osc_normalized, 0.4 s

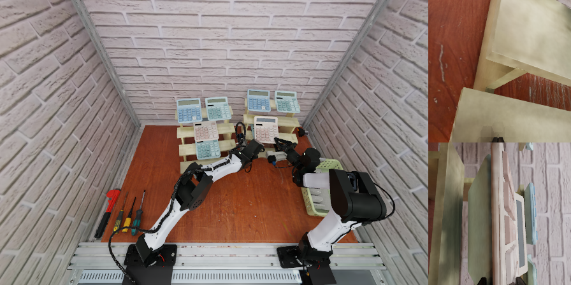R 465 -254 179, 86 51 0, 0 0 100, 20. L 471 -128 79, 74 -24 -64, 7 -91 41, 0. Camera -48 60 799, 63 0 -78, 0 -100 1

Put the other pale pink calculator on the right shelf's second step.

[-0.015, 0.005, -0.058, 0.000, 0.000, 0.000, 1.00, 0.000, 0.000, 0.000, 0.000, 0.000, 0.000, 1.00]
